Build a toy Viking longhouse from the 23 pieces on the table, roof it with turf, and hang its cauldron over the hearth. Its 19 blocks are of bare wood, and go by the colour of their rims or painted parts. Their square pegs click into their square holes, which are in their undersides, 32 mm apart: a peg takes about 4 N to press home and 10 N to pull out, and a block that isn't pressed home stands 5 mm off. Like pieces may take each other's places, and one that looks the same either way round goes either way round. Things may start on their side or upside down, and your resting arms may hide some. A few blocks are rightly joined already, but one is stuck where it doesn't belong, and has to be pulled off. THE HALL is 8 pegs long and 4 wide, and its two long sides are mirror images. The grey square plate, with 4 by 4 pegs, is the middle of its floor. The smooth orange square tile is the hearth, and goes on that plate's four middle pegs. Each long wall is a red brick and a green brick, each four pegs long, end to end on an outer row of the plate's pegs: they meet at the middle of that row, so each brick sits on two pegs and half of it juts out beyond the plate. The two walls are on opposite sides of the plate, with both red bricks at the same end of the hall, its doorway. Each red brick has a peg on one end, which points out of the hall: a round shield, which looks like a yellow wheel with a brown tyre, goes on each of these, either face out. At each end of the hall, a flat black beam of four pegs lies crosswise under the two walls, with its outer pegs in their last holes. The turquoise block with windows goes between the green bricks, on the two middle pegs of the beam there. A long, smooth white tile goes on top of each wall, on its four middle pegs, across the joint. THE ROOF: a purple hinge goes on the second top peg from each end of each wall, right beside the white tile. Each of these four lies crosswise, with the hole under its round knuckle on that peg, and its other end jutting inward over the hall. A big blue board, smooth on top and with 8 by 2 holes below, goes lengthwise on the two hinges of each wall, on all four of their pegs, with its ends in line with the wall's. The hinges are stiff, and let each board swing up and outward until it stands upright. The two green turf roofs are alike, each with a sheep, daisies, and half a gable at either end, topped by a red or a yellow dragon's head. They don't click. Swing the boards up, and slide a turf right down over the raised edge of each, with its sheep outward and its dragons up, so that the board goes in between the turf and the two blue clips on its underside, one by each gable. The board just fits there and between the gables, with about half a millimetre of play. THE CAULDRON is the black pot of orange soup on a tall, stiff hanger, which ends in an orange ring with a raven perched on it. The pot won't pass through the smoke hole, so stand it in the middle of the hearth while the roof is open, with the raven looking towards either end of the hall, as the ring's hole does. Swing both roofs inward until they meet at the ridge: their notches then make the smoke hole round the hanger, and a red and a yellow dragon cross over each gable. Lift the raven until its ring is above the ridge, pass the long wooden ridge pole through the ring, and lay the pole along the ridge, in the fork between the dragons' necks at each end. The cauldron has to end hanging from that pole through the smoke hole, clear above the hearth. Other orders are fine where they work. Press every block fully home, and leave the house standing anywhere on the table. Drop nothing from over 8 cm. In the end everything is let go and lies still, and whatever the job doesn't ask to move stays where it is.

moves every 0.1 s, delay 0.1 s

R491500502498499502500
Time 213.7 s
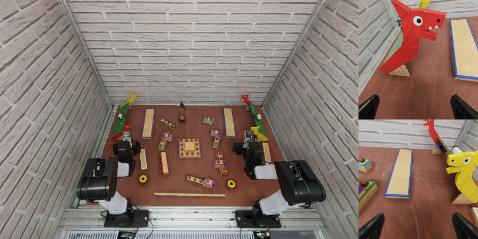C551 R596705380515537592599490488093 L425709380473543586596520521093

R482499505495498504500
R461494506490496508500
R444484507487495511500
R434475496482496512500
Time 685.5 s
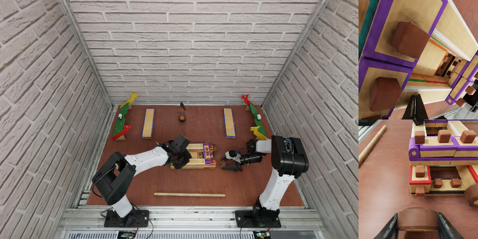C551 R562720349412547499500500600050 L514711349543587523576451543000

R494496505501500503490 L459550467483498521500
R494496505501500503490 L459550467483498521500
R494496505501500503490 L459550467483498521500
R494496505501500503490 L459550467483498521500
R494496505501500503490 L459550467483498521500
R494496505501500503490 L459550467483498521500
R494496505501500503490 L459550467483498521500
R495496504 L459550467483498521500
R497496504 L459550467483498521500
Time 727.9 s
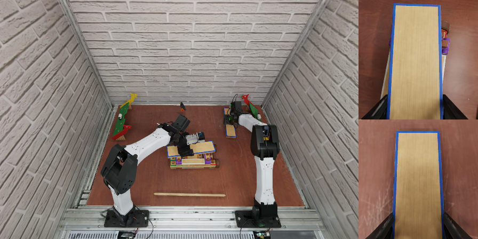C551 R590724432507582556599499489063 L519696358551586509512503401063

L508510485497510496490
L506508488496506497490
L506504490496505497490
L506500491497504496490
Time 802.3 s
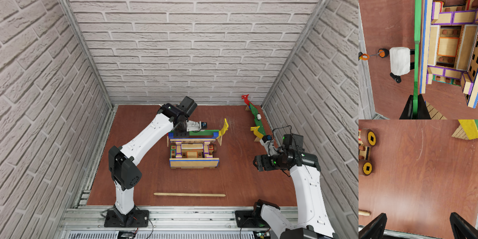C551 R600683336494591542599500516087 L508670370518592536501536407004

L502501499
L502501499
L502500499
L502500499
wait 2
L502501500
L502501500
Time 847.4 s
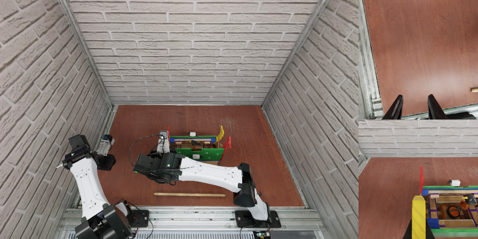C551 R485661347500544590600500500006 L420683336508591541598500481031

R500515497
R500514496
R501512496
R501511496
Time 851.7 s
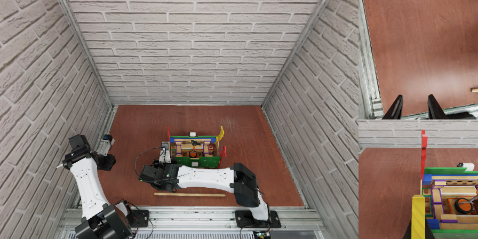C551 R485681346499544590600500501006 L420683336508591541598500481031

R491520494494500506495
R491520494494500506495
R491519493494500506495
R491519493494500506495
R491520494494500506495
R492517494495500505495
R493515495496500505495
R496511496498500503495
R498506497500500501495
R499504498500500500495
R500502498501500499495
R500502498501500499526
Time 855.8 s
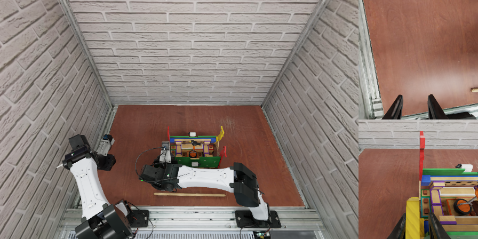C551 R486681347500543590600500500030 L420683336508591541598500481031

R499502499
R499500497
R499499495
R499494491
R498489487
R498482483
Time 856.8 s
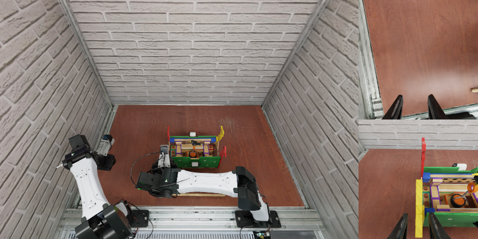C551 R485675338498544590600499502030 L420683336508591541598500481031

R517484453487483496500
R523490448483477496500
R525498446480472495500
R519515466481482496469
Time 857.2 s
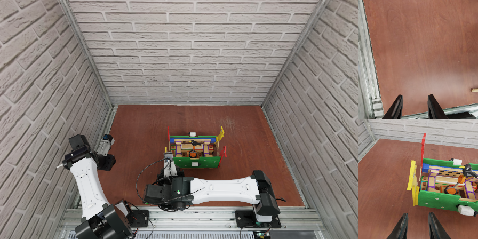C551 R492669324486552585598497518030 L420683336508591541598500481031

R512526486483492497469
R504538520488511500488
R504548544492524501500
R504547552495526502500
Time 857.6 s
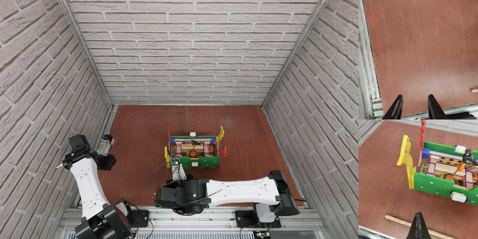C551 R498674322484561577597497522000 L420683336508591541598500481031

R502541546497522502500
R498524529498512504500
R493513520499506505500
R491508516500502505500
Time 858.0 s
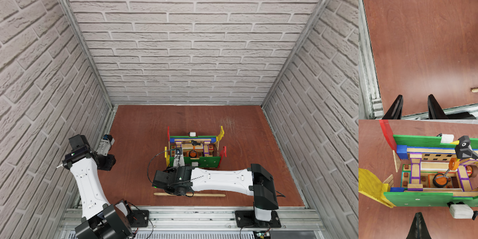C551 R501686336502563577600496500000 L420683336508591541598500481031

R492509516499501503500
R494509519
R496509521
R495509522
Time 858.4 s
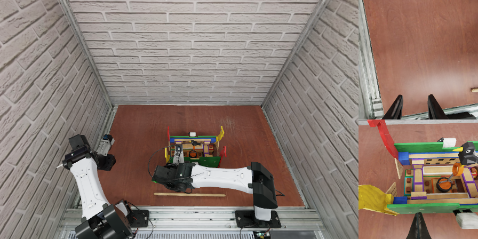C551 R500685340501562578600501498000 L420683336508591541598500481031

R494509522498498498500
R493510523497498499500
R493512525497498499500
R493514526496498499500
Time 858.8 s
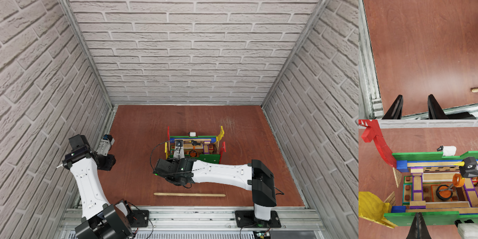C551 R501685346501561579600501498000 L420683336508591541598500481031

R493516526496498499500
R493518524496498499500
R492518522496498499500
R492518518496497499500
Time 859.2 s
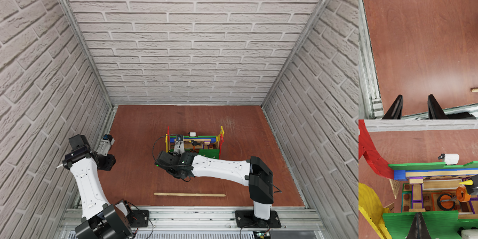C551 R501686353502561579600501497000 L420683336508591541598500481031

R491517515496497499500
R491514511496497500500
R491514508496497500500
R491512506496497501500
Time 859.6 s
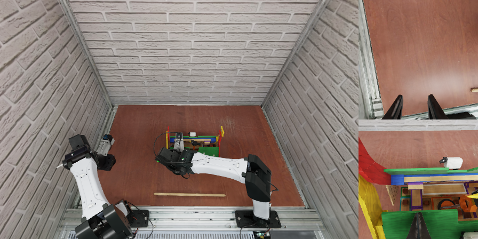C551 R501687357503561579600499497000 L420683336508591541598500481031

R491512505496497501500
R491512504496498501500
R491512504496498501500
R491511504496498501500
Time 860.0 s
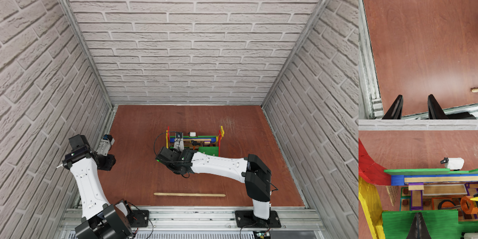C551 R501688357503561579600499498000 L420683336508591541598500481031

R491511504496498501500
R492511504496498501500
R492511504496498501500
R492511504496498501500
R492511504496498501500
R492511504496498501500
R492509503497498501500
R494505501
R496501500
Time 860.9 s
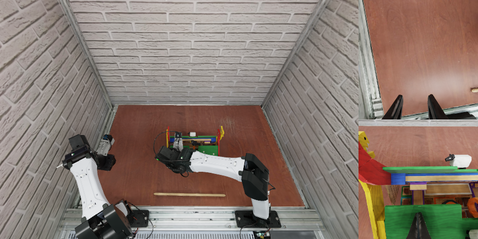C551 R500691358502564577600499499000 L420683336508591541598500481031

R497499500
R498498500
R498498501
R498498501
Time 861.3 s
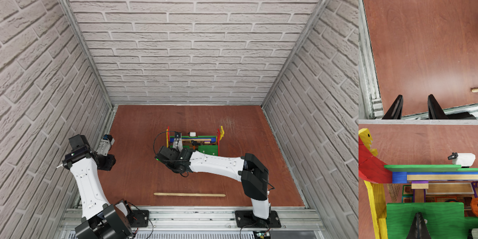C551 R499691358501564577600499499000 L420683336508591541598500481031

R498498500
R498498501
R498498501
R498498500
R498498500
R498498501
R498498501
R498498501
R498498500
R498498501
R498498501
R498495497
R498492494
R498479494499499499500
R500467495497499496500
R505449505492496491500
R513442514488493484500
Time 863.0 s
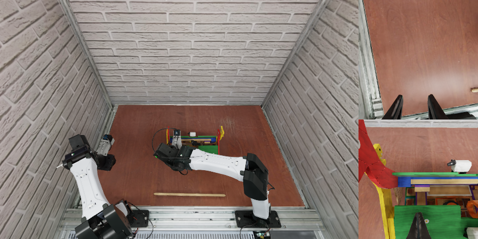C551 R497684358500565576600500500000 L420683336508591541598500481031

R534451520481489477500
R555466524476486471500
R571499520468479468500
R575523517463473468500
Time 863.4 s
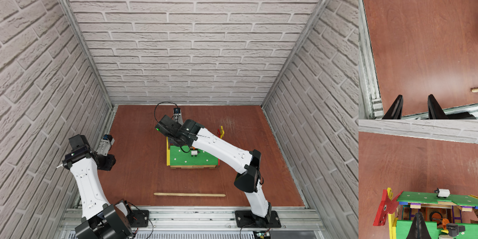C551 R503663370501573568599491508000 L420683336508591541598500481031

R576543511459466473500
R571547511458462481500
R556544505463464491500
R542542500469466497500
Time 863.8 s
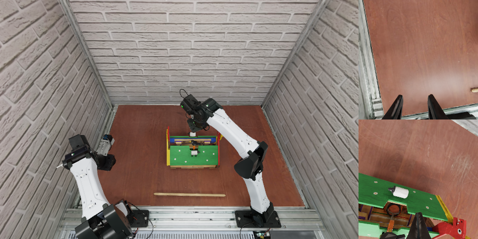C551 R529672381508591540591477535000 L420683336508591541598500481031

R520538493478474500500
R503532489485480502500
R493521489493487503500
R492513491497492503500
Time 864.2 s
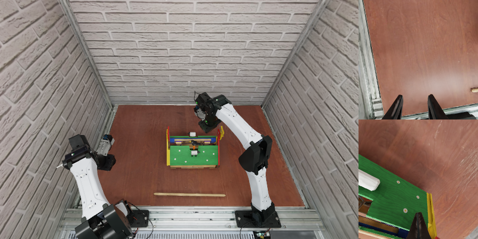C551 R540684382504598519581486557000 L420683336508591541598500481031

R495505489500495503500
R496496486502497503500
R496490481502498503500
R495486478503498503500
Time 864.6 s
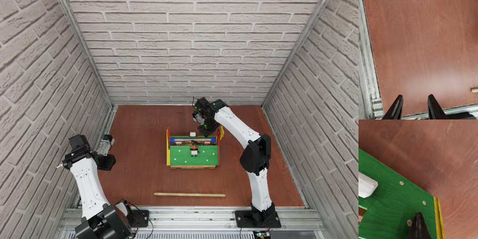C551 R540690380504599515578488561000 L420683336508591541598500481031

R495488473502499503500
R497492470
R497495469
R498497470
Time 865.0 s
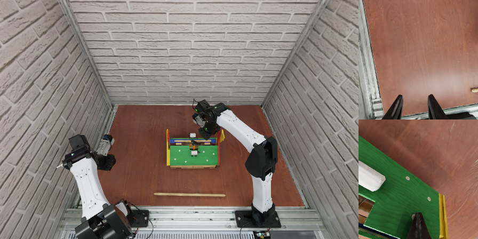C551 R539689376501598519577487562000 L420683336508591541598500481031

R498499471
R498499473
R498498478
R499497481
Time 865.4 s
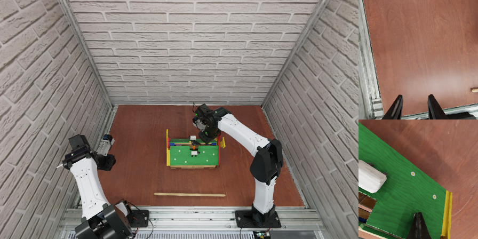C551 R539690371501598519577487562000 L420683336508591541598500481031

R499495484
R499495486
R499494486
R499494486
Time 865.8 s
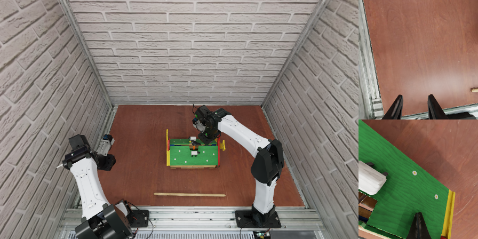C551 R539691370501598519578487562000 L420683336508591541598500481031

R499494486
R499494486
R499494487
R500494488
R501496492
R502499495
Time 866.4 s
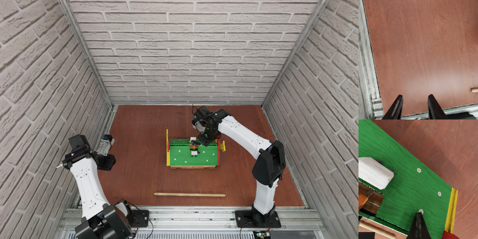C551 R538690368500598519577488562000 L420683336508591542598500481031

R503499495
R502499495
R502499496
R502499496
R502499495
R502499496
R502499496
R502499496
R502499496
R502499496
R502499496
R502499496
R502499496
R501500498
hold
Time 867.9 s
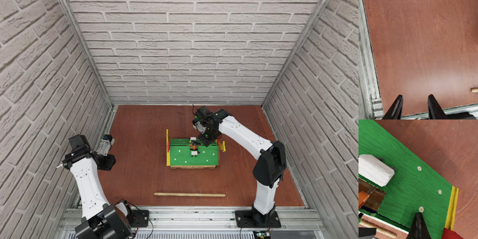C551 R538689367500598518578488562000 L420683336508591542598500481031

hold
hold
R500501499 L510500502498505501506
R500502499 L519500503497510501506
R500502499 L541500502494522502500
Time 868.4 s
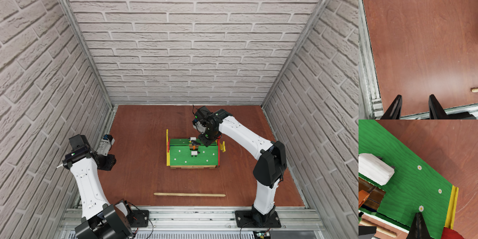C551 R538689366500598518578488562000 L422683337509591541598500479035

L557500498491531503500
R500497501 L569501489489540506500
R500492502 L572503480488544508500
R494477509501496502500 L566514469488545511500
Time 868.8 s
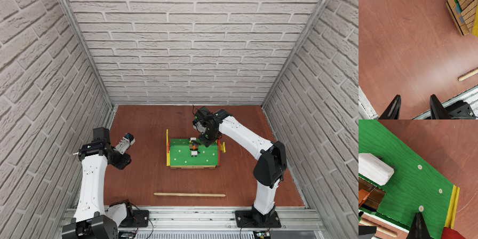C551 R538689366500598518578489562000 L442683337520593531583501444037

R488461516503492504500 L559524463488545513500
R474444524506481510500 L547538456490545515500
R467440525507471513500 L539551451491544516500
R468450511505459513540 L527556452495541516500
